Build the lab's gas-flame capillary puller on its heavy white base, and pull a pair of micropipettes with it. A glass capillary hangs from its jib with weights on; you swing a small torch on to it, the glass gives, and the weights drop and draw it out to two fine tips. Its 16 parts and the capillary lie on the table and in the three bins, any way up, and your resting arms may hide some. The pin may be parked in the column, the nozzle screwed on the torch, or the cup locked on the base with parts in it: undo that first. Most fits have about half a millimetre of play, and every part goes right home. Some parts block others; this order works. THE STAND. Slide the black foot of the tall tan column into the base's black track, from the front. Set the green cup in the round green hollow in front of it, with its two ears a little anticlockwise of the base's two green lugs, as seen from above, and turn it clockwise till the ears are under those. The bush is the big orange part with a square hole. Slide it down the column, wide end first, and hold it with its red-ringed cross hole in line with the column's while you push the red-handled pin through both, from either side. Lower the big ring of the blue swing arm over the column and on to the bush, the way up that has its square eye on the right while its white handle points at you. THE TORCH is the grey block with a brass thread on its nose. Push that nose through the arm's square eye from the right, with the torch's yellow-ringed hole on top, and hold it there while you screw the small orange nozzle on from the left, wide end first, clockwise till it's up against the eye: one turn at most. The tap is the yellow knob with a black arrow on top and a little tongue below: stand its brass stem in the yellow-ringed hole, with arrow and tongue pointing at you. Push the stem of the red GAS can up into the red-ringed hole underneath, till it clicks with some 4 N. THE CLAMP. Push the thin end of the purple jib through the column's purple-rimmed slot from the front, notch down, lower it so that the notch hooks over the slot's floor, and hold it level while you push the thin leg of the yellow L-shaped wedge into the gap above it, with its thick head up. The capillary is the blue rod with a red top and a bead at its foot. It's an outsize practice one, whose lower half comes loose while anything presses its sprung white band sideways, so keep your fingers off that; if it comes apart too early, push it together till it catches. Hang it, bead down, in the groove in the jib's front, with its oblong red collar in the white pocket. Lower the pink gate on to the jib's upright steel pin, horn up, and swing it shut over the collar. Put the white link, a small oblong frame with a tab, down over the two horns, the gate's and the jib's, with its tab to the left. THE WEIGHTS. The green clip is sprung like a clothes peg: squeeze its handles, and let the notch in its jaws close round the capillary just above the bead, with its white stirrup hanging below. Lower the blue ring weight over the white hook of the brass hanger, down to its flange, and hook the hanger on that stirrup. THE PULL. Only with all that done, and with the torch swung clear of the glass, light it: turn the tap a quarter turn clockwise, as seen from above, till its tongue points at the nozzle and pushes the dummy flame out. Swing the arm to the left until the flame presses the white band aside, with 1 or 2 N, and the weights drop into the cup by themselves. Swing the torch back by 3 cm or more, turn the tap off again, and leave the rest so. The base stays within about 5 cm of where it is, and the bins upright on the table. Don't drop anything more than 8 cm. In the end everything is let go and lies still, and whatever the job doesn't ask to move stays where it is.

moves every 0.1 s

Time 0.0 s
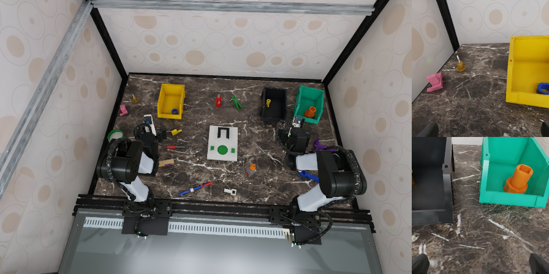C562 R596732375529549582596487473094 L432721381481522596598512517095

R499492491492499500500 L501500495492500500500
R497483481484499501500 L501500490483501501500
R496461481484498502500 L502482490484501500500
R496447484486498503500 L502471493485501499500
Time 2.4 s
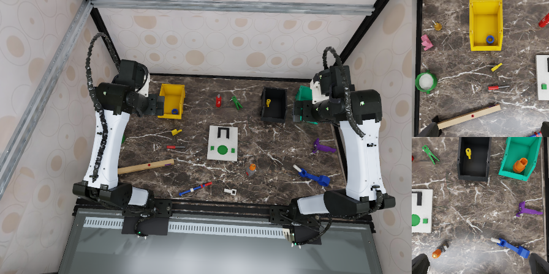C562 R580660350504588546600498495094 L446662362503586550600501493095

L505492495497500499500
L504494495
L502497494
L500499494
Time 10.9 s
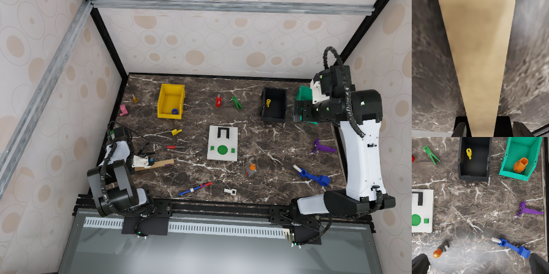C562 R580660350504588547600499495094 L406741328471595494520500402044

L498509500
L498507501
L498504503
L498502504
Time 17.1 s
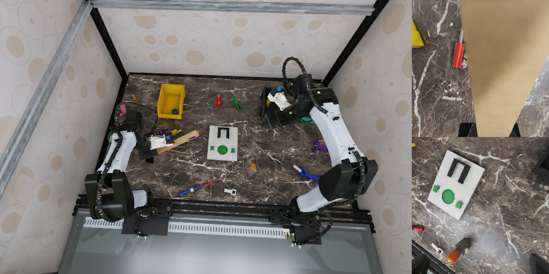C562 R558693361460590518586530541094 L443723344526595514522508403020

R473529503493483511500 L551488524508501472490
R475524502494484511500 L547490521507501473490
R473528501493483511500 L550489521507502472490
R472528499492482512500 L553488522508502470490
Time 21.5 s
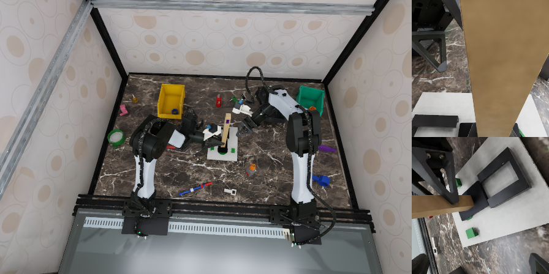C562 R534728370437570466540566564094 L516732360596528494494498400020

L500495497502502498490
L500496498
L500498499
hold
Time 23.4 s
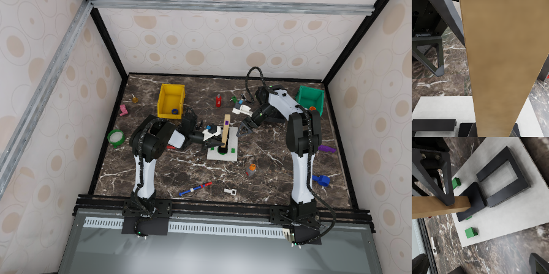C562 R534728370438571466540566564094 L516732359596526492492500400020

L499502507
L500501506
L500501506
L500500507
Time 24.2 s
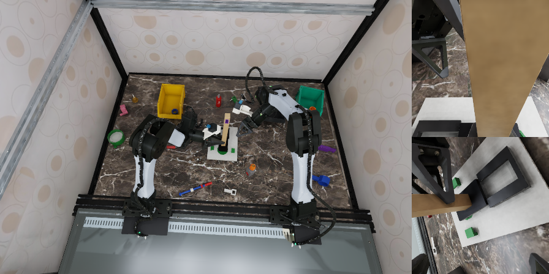C562 R534728370438571466540566564094 L516731360596526493492501400020

L500505500
L500504500
L499504500
hold
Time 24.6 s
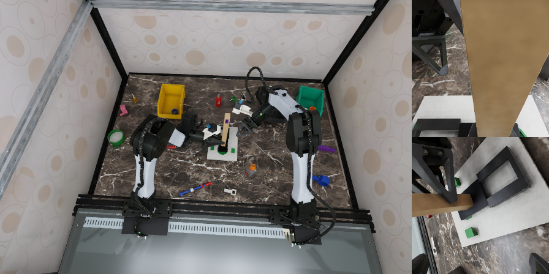C562 R534728370438571466540566564094 L516732360596526492492500400020

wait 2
L500502499
L500503500
L500504500
L500504501
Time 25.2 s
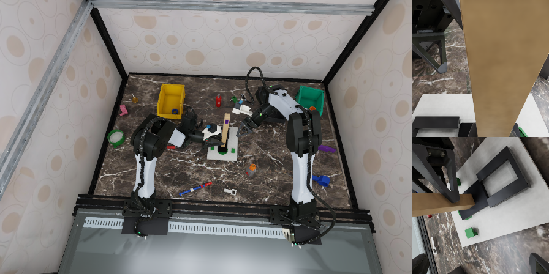C562 R534728370438571466540566564094 L516733360596527492492499400020

L500503503
L500503504
L500502506
L500502506
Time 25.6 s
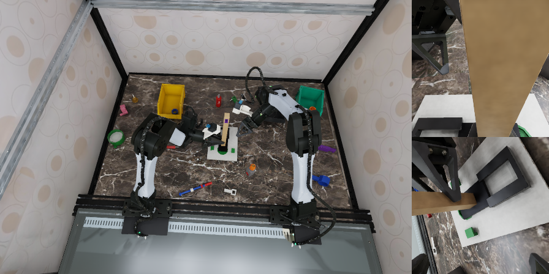C562 R534728370438571466540566564094 L516733361596526491491500400020

L500502505
L500502503
L500502502
L500502501
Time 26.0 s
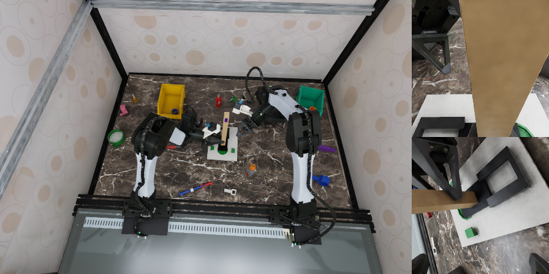C562 R534728370438571466540566564094 L516733362596526491491500400020

L500502501
L500502501
L500502501
L500500500500500500490
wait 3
L500501505
L500502511
L501502516
L502502521501498501490
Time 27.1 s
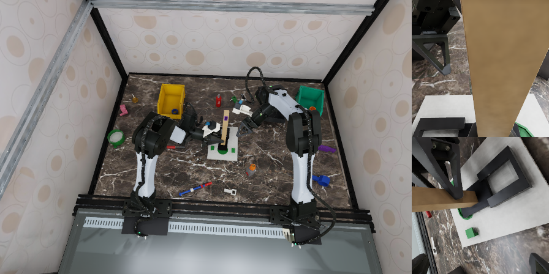C562 R534728370438571466540566564094 L516732363596524488488497401020

L502503525503496502490
L500503528504495502490
L499504525505495502490
L498503526506494503490
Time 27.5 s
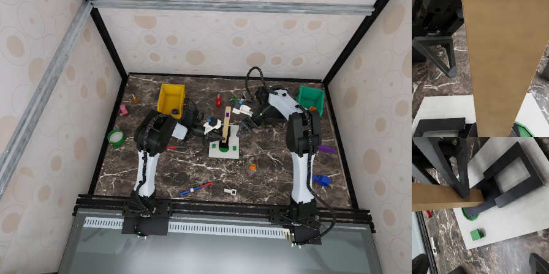C562 R534728370438571466540566564094 L517732366596523485486495401020

L497504526506493503490
L497504527506493503490
L497503527506492503490
L497503525507492503490
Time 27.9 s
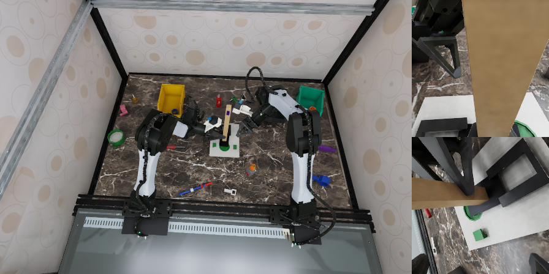C562 R534728370438571466540566564094 L518732368596523485486495401020

L496503523507492502490
L496502521506492502490
L496502521507492502490
L496502520506492502490
L496503520506492502490
L497503518505493502490
L497503517505493502490
L497503517505493502490
L497503518505493502490
L497503517505493502490
L497503517505493502490
L497503518505493502490
L497503518505493502490
L497503517505493502490
L497503517505493502490
L497503517505493502490
L497503518505493502490
L500501522506492501490
L503500526506490499490
L504499528507489498490
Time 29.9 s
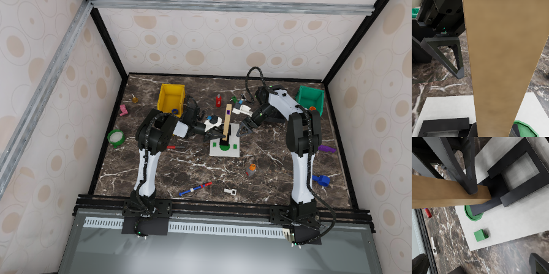C562 R534728370438571466540566564094 L518732369596522486486496401020

L502499528507489500490
L500500527508490501490
L499500526508490502490
L498499526508490502490
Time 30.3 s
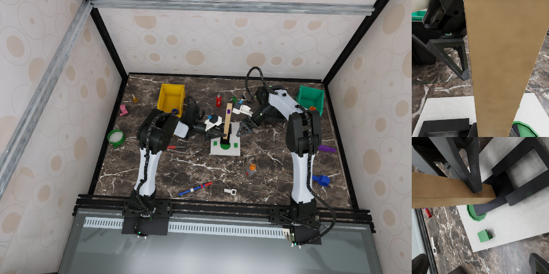C562 R534728370438571466540566564094 L519732371597521487487497401020

L498500523507491502490
L499500521506491502490
L499501518505492502490
L500502516504493502490
L500502516504493502490
L500503516503493502490
L500503516503493502490
L500503516503493502490
L500503516504493502490
L500503516504493502490
L500503516504493502490
L500503516503493502490
L500503516503493502490
L500503516503493502490
L502501519505492501490
L503500522506490499490
L502499526507489499490
L500499528509488500490
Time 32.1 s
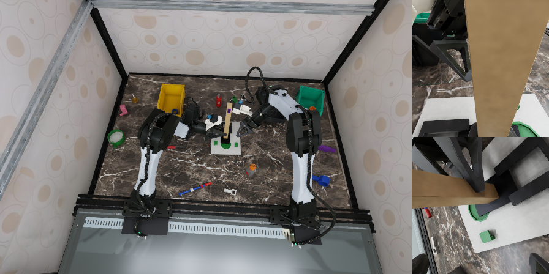C562 R534728370438571466540566564094 L519732372597519488488497401020

L499498527509489501490
L498497527509489502490
L499498524507489502490
L499499522506490502490
L499500519505491502490
L500501516503492502490
L500501515503493502490
L500502514503493502490
L501503513502493502490
L501503514502493502490
L501503514502493502490
L501503514502493502490
L501503514502493502490
L501503514502493502490
L501503514502493502490
L501503514502493502490
L501503514502493502490
L500502510503493502490
L499501507503493502490
L498501503503493502490
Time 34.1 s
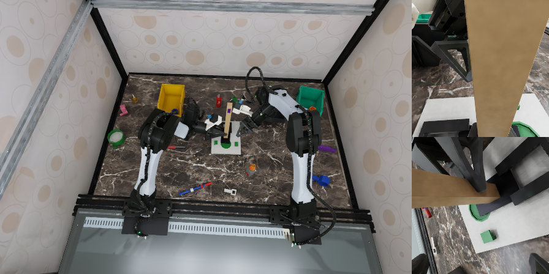C562 R534728370438571466540566564094 L519733372597519489489498401020

L497502500503493502490
L495501497502493502490
L494501493501494502490
L493501490501495502490
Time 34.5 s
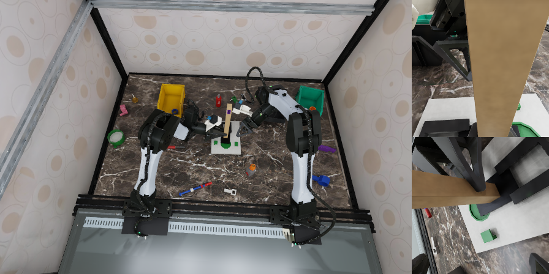C562 R534728370438571466540566564094 L519733372598519492492500400020

L493501487501496502490
L493501484500497502490
L493501482
L494501482
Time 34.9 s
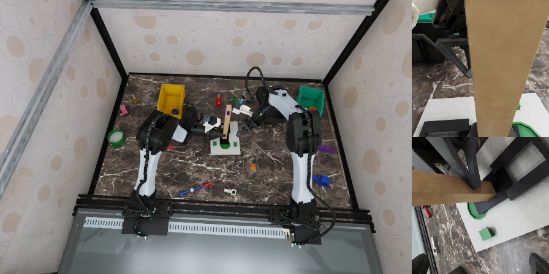C562 R534728370438571466540566564094 L518733371598520496496500400020

L494502481
L494502480
L494502479
L495502480
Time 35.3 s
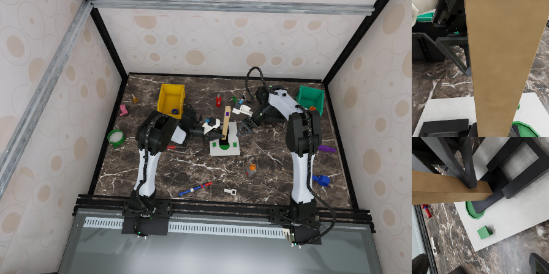C562 R534728370438571466540566564094 L517733370598520498498500400020

L496502481499503501490
L496502483499503501490
L496502483499503501490
L496502483499503501490
L496502483499503501490
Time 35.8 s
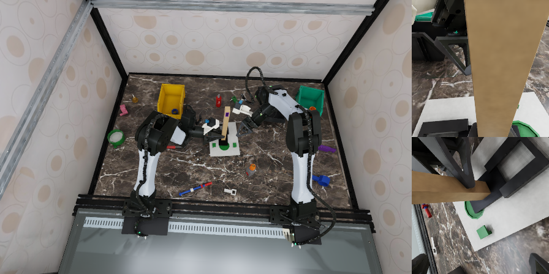C562 R534728370438571466540566564094 L516733369598521498498500400020

L498502484499503501490
L499502486499503501490
L500502487499503501490
L500502489499503501490
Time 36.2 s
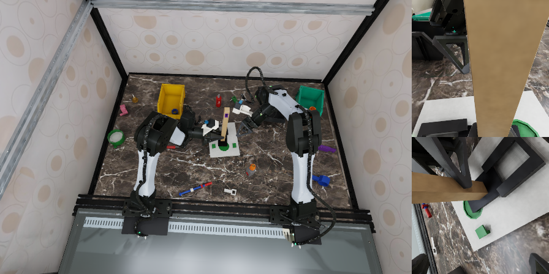C562 R534728370438571466540566564094 L516733368598521498498501400020

L500502489499503500490
L500500494499502500490
L500498499499500499490
L500497500
L500496502500499499490
L500495505
L500495505
L501495504
L501495505
L501494506501498499490
L502494506501496499490
L504495505501494498490
L503496505501492498490
L502497505500491498490
L502498503500492499490
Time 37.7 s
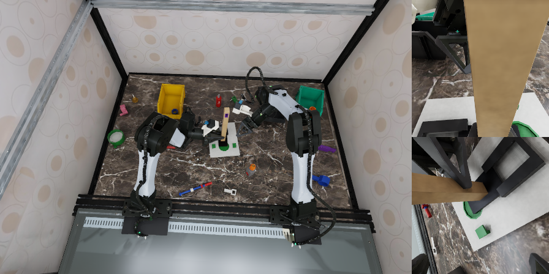C562 R534728370438571466540566564094 L516733368598520502502500400020

L502500501499493499490
L502500501500495500490
L502500502500496500490
L501500502500496500490
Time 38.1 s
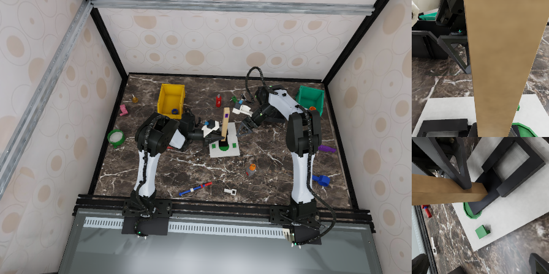C562 R534728370438571466540566564094 L516733368598520505505500400020

L501500502500497500490
L501500502500497500490
L501500502500497500490
L501500502500497500490
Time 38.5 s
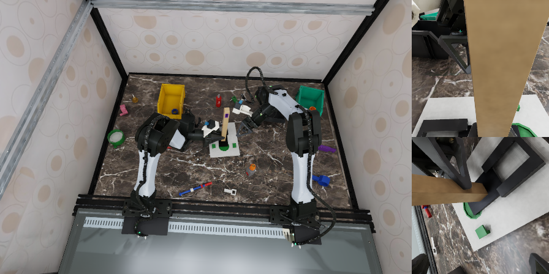C562 R534728370438571466540566564094 L516733368598520506506500400020

L501500502
L501500502
L501500502
L501500502
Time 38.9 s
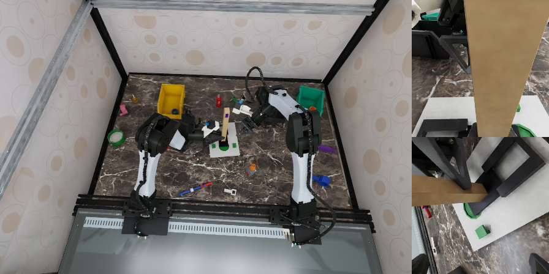C562 R534728370438571466540566564094 L517733368598520507507500400020

hold
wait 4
L500500502500499500514
hold
hold
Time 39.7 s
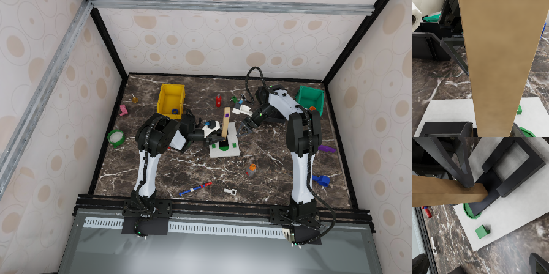C562 R534728370438571466540566564094 L517732368598519508507502400032

L499502501498500501491
L497503502498500501491
L497503504498499501495
L497503507
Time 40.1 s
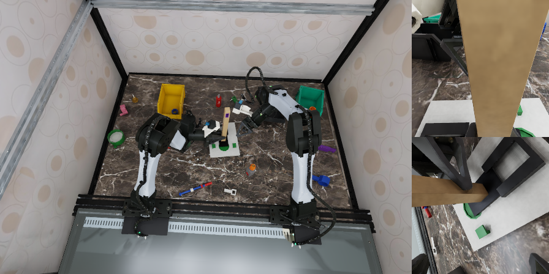C562 R534728370438571466540566564094 L517732368598519508508502400024

L497502509
L497503511499499501500
L496504512
L495504512
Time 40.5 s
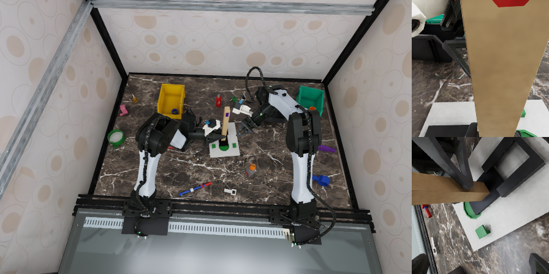C562 R534728370438571466540566564094 L518731369598519508507502400024

L495504512
L495506512
L495506512
L495507511
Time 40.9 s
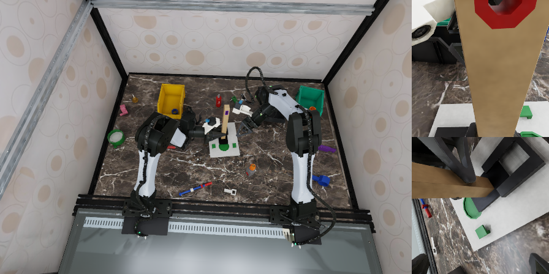C562 R534728370438571466540566564094 L518730372598519508508503400024

L496508509
L496510506497500501500
L496510505497500501500
L496510505497500501500
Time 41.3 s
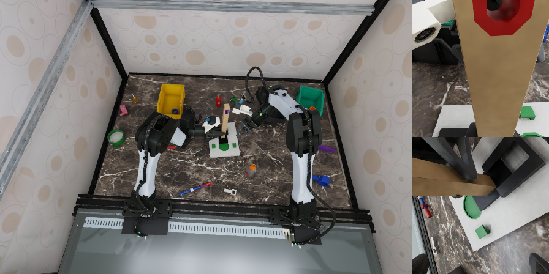C562 R534728370438571466540566564094 L518730373598518508507503400024

L496510505497500502500
L496510504497499502500
L496508502497499502500
L497507501
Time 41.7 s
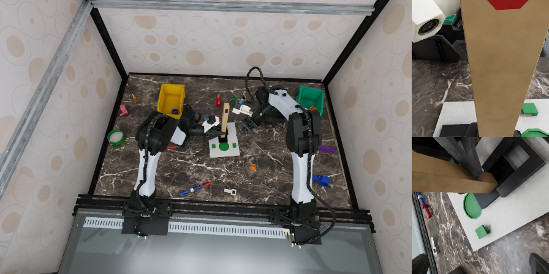C562 R534728370438571466540566564094 L517732374598519507507502400024

L498505501
L500502500
hold
hold
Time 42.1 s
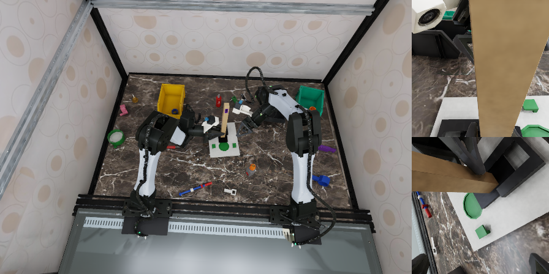C562 R534728370438571466540566564094 L516733374598520508508500400024

hold
L499499504
L498500508
L498500511
L497500512501499500500
L497499510
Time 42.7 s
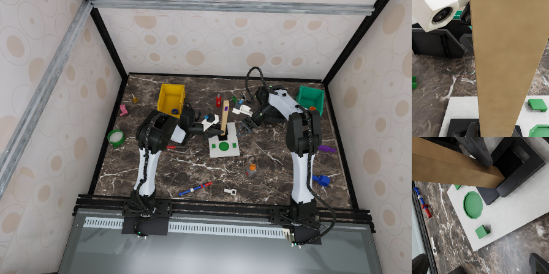C562 R534728370438571466540566564094 L516733377597521508508500400024

L498499509
L498498509
L498498509
L498498507501499499500
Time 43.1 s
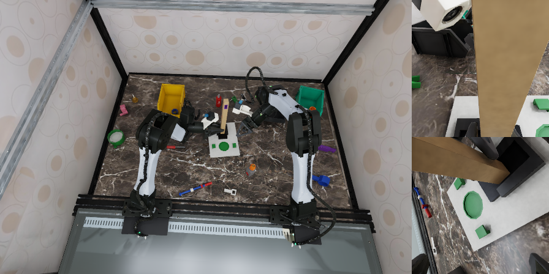C562 R534728370438571466540566564094 L516733379597521508508500400024

L498497507
L498496508503498499500
L497496509503497499500
L498496508503498499500
L499497506
L499497504502499499500
L500498501501500499500
L501498499
L501499497500501499500
L501499498
L501499498
L501499498
L501499498
L501499498
L501499498
L501499498
L501499498
L501499498
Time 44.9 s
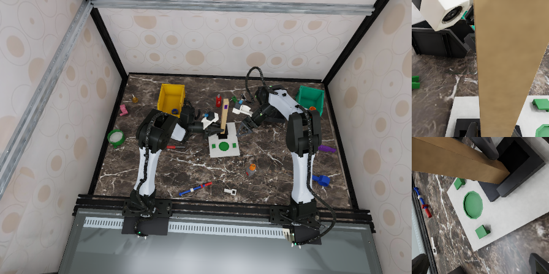C562 R534728370438571466540566564094 L516733379598520507507500400024

L500499498
L500499498
hold
hold
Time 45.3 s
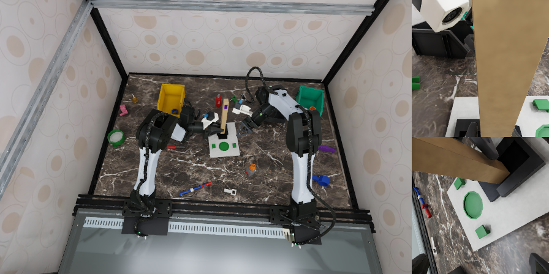C562 R534728370438571466540566564094 L516733378598520507507500400024

hold
hold
hold
L500500499499500500520
